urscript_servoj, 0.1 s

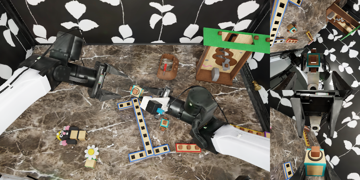R joints 35 81 32 46 -26 -42, 296 -12 222, 49 87 -7, 69 -34 64, 31. L joints -19 90 77 -42 52 -82, 307 57 248, 7 -86 -50, 69 -32 65, 64. Camera 1 5 712, 53 1 -85, 0 -100 -1
servoj([0.6063, 1.4185, 0.5505, 0.7943, -0.4523, -0.7417]) # right
rq_move(170) # right
servoj([-0.3290, 1.5707, 1.3424, -0.7403, 0.9132, -1.4310]) # left
rq_move(78) # left

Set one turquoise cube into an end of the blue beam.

servoj([0.6216, 1.3341, 0.5555, 0.5958, -0.4310, -0.7840]) # right
rq_move(255) # right
servoj([-0.3322, 1.5739, 1.3710, -0.7975, 0.9187, -1.4040]) # left
rq_move(74) # left
